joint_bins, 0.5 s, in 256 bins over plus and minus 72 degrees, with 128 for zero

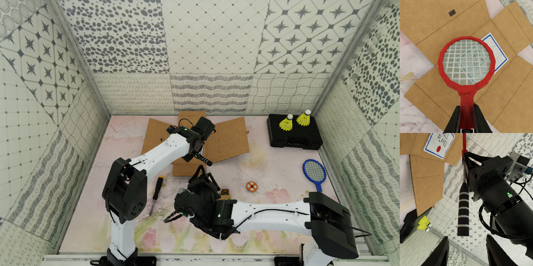R joints 76 99 66 -5 73 -88, 260 36 225, 98 -3 -20, 18 58 80, 44. L joints -36 111 95 -51 -28 -82, 415 105 148, 52 17 -83, 70 -65 30, 16. Camera -109 49 882, 64 1 -77, 0 -100 0

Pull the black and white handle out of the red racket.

123 130 125 138 126 122 127 128 128 128 128 128 128 0
